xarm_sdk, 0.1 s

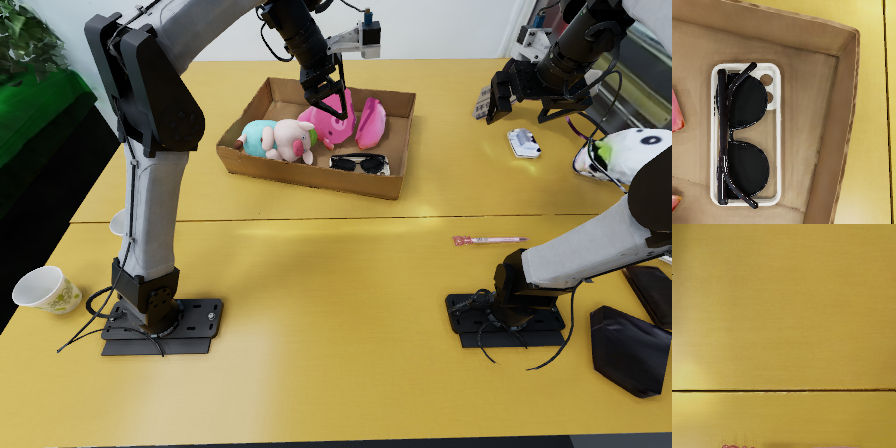R 269 -328 236, 32 0 -95, 0 -100 0, 92. L 344 -18 229, 2 -49 -87, -100 0 -3, 92. Camera -198 3 551, 60 -1 -80, -2 -100 0
right.set_servo_cartesian([268.7, -328.4, 236.3, 180.0, -18.7, 0.1])
right.set_gripper_position(824)
left.set_servo_cartesian([343.7, -17.8, 229.0, -178.4, -29.6, -91.0])
left.set_gripper_position(831)

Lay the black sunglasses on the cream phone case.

right.set_servo_cartesian([268.4, -328.3, 236.4, 180.0, -18.6, 0.2])
right.set_gripper_position(829)
left.set_servo_cartesian([344.5, -18.3, 227.0, -178.7, -29.3, -90.8])
left.set_gripper_position(837)
